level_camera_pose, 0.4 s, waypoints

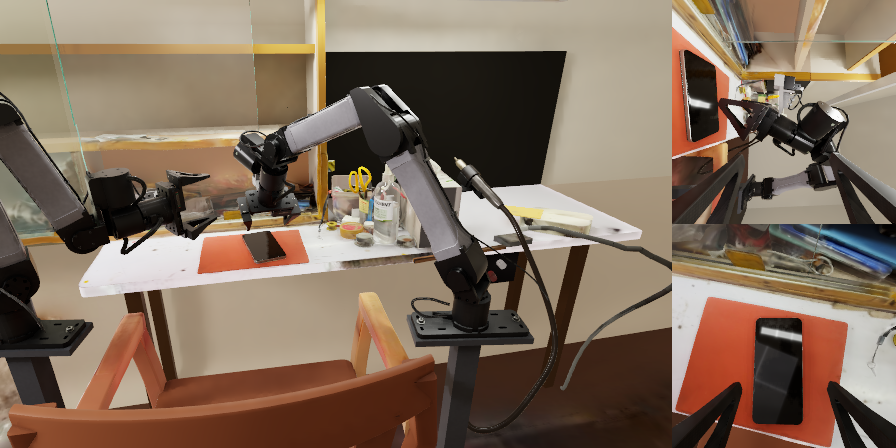R -171 401 959, -21 86 46, 92 2 40, 92. L -277 299 850, 73 -4 69, -5 -100 -1, 91. Camera 475, 0 39 92, 100 0 0
R457600490479586546592502540092 L431575463573496569495400499091

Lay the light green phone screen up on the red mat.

R459592487475585546591505541092 L431575463573497568496400500092
